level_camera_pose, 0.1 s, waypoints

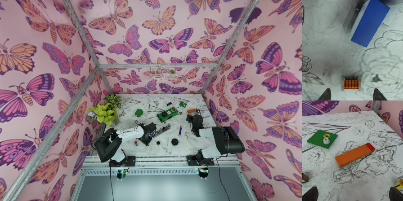R 414 808 483, 27 43 86, 96 -5 -28, 92. L -54 855 259, 0 100 0, 80 0 -60, 53. Camera 889, 0 76 65, 100 0 0
R604702371527543586596495472092 L487714315500600500580500440053

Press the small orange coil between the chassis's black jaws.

L486717315501600501579500439053
